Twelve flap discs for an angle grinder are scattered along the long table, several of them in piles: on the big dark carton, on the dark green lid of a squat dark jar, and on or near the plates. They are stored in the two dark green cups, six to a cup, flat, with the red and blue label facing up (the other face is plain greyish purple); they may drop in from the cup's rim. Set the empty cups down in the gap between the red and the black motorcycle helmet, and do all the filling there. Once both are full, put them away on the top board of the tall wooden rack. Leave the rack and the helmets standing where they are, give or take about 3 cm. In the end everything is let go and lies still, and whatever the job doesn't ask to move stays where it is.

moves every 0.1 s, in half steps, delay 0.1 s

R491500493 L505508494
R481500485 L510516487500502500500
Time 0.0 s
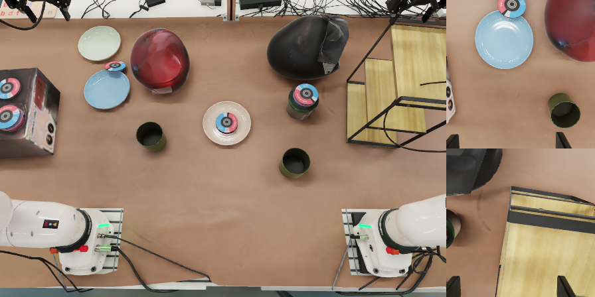C572 R629662398507599486600493504089e634596290 L377647384500599486600501508088e375593278

R462500471502498501500 L521532476503506500500
R446500456504496501500 L530544468506508499500
R433496440506496502500 L540554452506510499500
R425492427508498503500 L542558439506512499500
R424490418509498505500 L544560430507512498500
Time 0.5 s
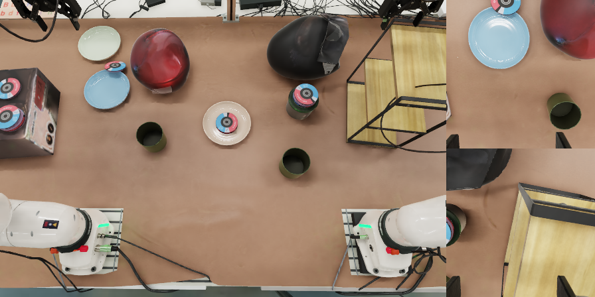C572 R620663394508599486599493508089e633595286 L382656381500599485600501505088e376592274

R425492414509498505500 L542560429508512499500
R426496412509498505500 L542560429508514499500
R428502414509500505500 L544560430510514497500
R429512415509500505500 L544562430510514497500
R434520416509500505500 L543562432508514496500
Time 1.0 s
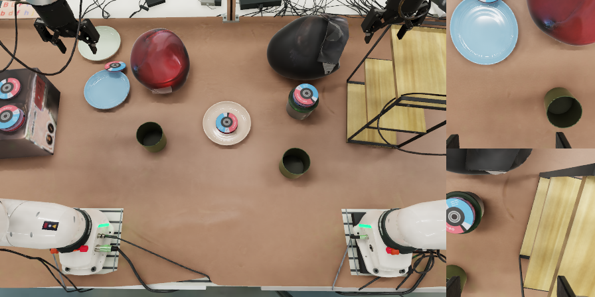C572 R605664380507599489599494511089e633591273 L391670371498599488600501497088e377590262

R438532419509498505500 L543562432508514496500
R443540420509498505500 L544560433508514496500
R444546422509498505500 L547560436509514495500
R446548423509500507500 L547558436508514493500
R449550422509500507500 L547558436508514493500
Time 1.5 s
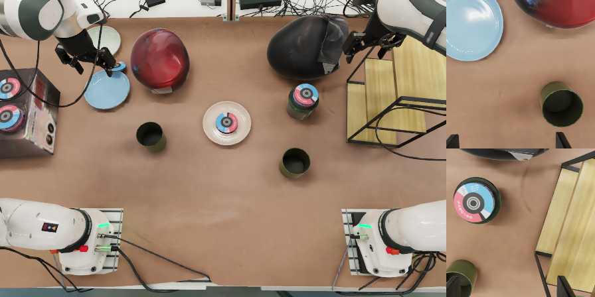C572 R594673369506600492599495515089e633590263 L398683362497599490599502490088e377589254

R452550425511500506500 L547556436508514493500
R453548423509500505500 L546556437508514493500
R453548423509498505500 L548556438508514493500
R453548423509498505500 L548556438508514493500
R455546424511498506500 L548556438508512493500
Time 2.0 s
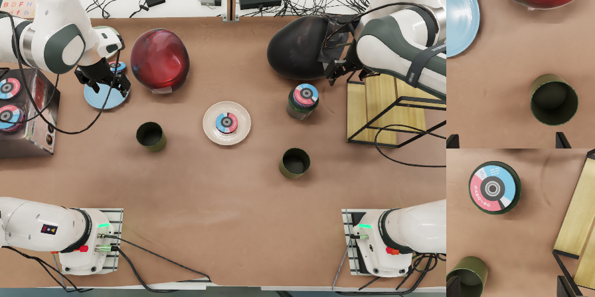C572 R585683359505600495598496518089e634590256 L405695353497600492599502483088e377589250

R456546426511500506500 L546556437508512493500
R458546424511500506500 L545554439508512493500
R460546424509500505500 L545554439509512495500
R460546424509500505500 L547554440509512495500
R460546424511500506500 L547554440509512495500
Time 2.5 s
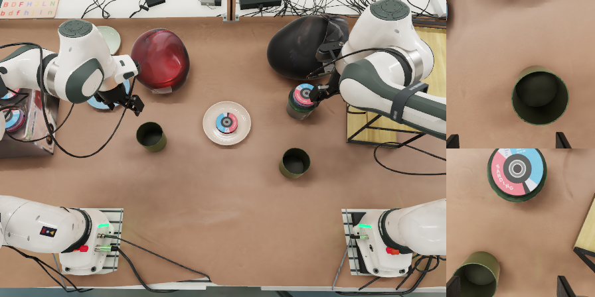C572 R576694347504600498598496521089e634590251 L413708344497600495597501475088e377589247

R461544427509500507500 L547554440508510493500
R464544426511498506500 L545554442508510493500
R466542426511498506500 L545554442508508493500
R466544426511500506500 L544556443506508495500
R466544426509500505500 L546558444506508495500
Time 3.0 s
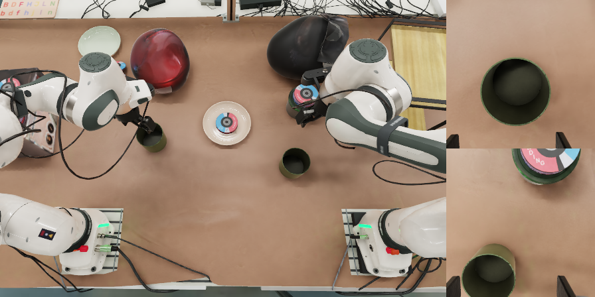C572 R567707334502600502597498524089e634591247 L422721333498600498594501466088e378589246

R468542427509500505500 L546562447506508495500
R468542427511500506500 L547570453506508495500
R467542429511500506500 L539568462504504495500
R470544428511498506500 L533564470
R470544428509498505500 L525544481
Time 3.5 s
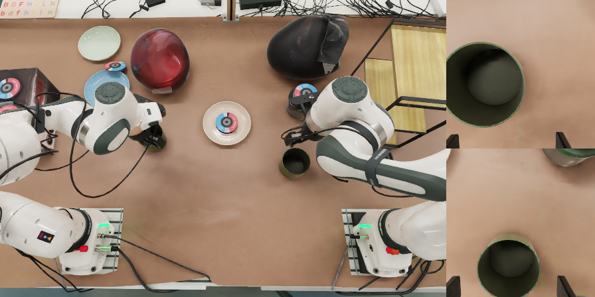C572 R560717321501600505596498527089e634591245 L427733326499600502592501461088e380589249

R471546430508500506500 L519526489
R468548430508500506500 L514512495
R467548434506500505500 L512502497
R475538450505500504500 L511500496
R477538457 L508498496
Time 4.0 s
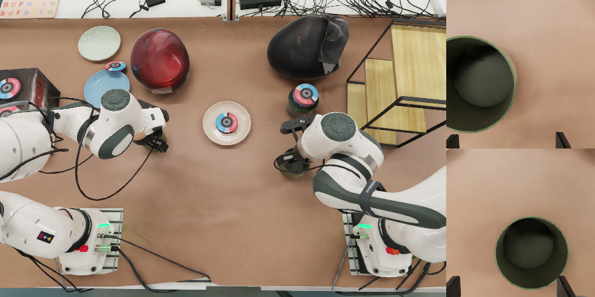C572 R555725309499599510595498530089e633591244 L429735325500600501593500462088e382589252

R479536466501500506500 L504500498
R479536468
R480534470
R484526475
R486522479
